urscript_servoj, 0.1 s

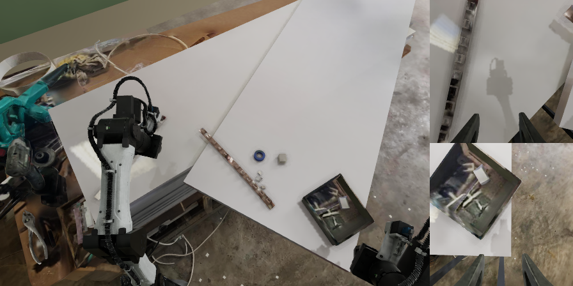R joints -6 79 99 -78 -2 -2, 307 -258 325, 53 -2 -85, -5 -100 -1, 42. L joints 27 106 124 -88 6 16, 353 393 294, 36 6 -93, 18 -98 1, 43. Camera 97 52 970, 46 21 -86, 42 -91 0
servoj([-0.1031, 1.3804, 1.7313, -1.3617, -0.0351, -0.0425]) # right
rq_move(141) # right
servoj([0.4770, 1.8469, 2.1645, -1.5372, 0.1085, 0.2752]) # left
rq_move(137) # left

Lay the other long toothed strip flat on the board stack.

rq_move(140) # right
servoj([0.3417, 1.8239, 2.1515, -1.5335, 0.0151, -0.0133]) # left
rq_move(136) # left
